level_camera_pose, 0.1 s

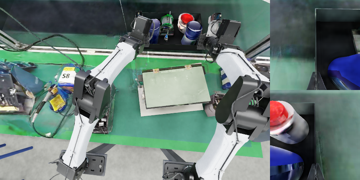R 326 588 429, 4 67 74, 100 0 -6, 3. L -2 588 449, 3 69 72, 100 0 -5, 3. Camera 626, -4 97 25, 100 4 0
R582647357504567574600500494003 L500647362503569572600500495003

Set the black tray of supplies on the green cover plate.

R582638358505562578600500494000 L501639364506563578600497495000
